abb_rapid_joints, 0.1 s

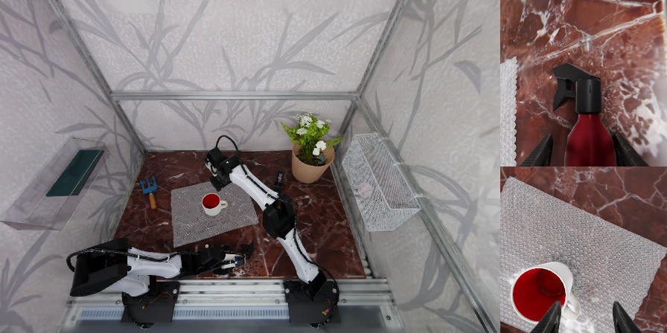R joints 42 136 135 -64 0 0, 417 67 149, 32 28 -91, 66 -75 0, 49. L joints -72 83 23 13 -9 25, 125 0 34, 35 -60 -72, -92 -7 -39, 58. Camera -117 -71 939, 62 0 -78, 0 -100 0
T_ROB_R: MoveAbsJ [41.8,136.0,134.8,-64.0,-0.2,-0.1], vmax, fine, tool0;
T_ROB_R: g_MoveTo 49.1;
T_ROB_L: MoveAbsJ [-71.7,82.9,23.3,13.2,-8.9,24.7], vmax, fine, tool0;
T_ROB_L: g_MoveTo 57.9;

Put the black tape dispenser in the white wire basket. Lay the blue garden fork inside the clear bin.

T_ROB_R: MoveAbsJ [41.5,134.9,133.2,-63.1,0.3,0.2], vmax, fine, tool0;
T_ROB_R: g_MoveTo 50.0;
T_ROB_L: MoveAbsJ [-71.8,82.4,23.3,12.2,-8.7,24.8], vmax, fine, tool0;
T_ROB_L: g_MoveTo 58.4;
